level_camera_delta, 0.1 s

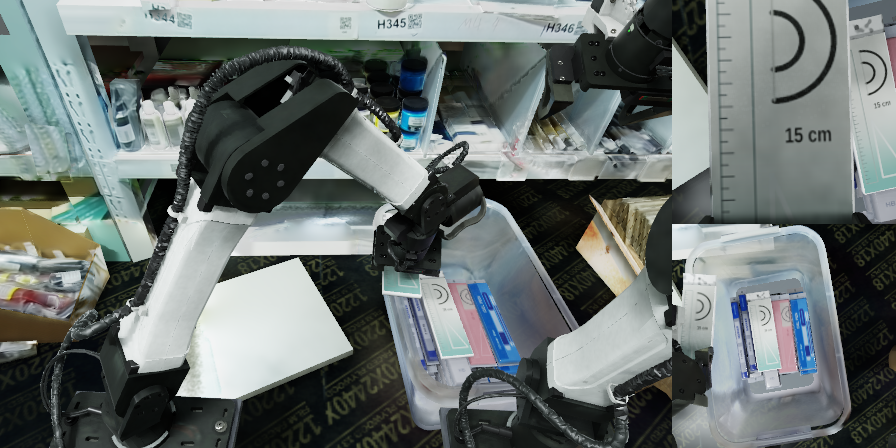R 307 247 473, 1 90 44, 100 1 -5, 94. L 132 561 504, 5 92 40, 99 0 -11, 61. Camera 844, 2 68 73, 100 -3 0

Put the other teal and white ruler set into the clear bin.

R500500500 L551489496505480506490
